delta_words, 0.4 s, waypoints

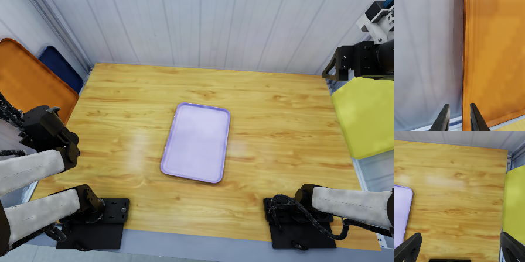R 355 316 313, -2 89 45, 100 1 2, 94. L -519 488 264, -91 21 37, 37 -5 93, 24. Camera 615, 0 89 45, 100 0 0

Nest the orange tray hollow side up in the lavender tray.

R right 0 L left 11 away 11 tipaway 1 cw 3 tipleft 2 close 1
